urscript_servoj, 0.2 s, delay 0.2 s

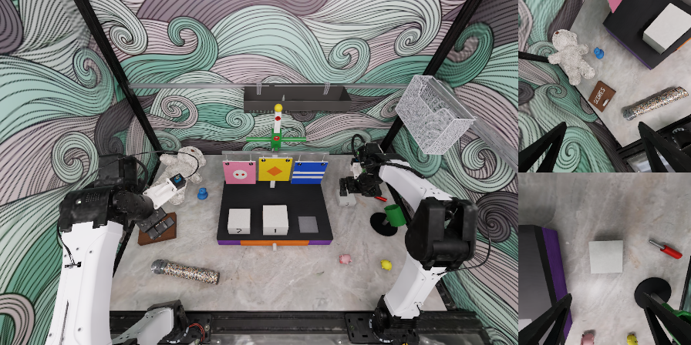R joints -1 111 90 -56 2 1, 419 -311 107, 24 -4 -97, -4 -100 3, 97. L joints 9 67 84 -77 2 58, 249 338 281, 49 5 -87, -65 -65 -40, 97. Camera -55 59 792, 65 0 -76, 0 -100 0
servoj([-0.0189, 1.9331, 1.5736, -0.9829, 0.0314, 0.0208]) # right
rq_move(1) # right
servoj([0.1647, 1.1675, 1.4614, -1.3520, 0.0355, 1.0055]) # left
rq_move(1) # left

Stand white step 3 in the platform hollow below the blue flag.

servoj([-0.0376, 2.0157, 1.6066, -0.9069, -0.0014, -0.0112]) # right
rq_move(0) # left
